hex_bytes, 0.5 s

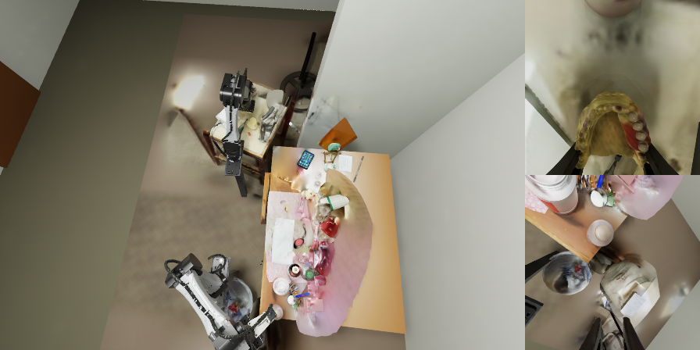R -20 1022 -236, 33 94 -10, 58 -29 -77, 21. L -95 1315 888, 2 96 28, 99 2 -16, 51. Camera 1236, 0 94 33, 100 0 0

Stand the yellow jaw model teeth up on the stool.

800800800800800800C8781880290280880E80E83B
